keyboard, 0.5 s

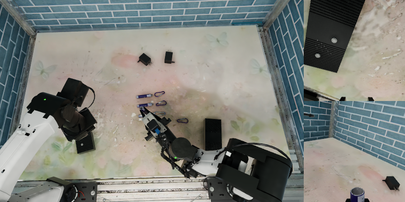R -36 664 206, -62 -4 79, 78 -21 60, 12. L -235 708 150, 8 100 -4, 79 -4 61, 21. Camera 828, -1 94 34, 100 2 0

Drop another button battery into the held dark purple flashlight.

R> x12 L> a25 f43 s6 i1 j2
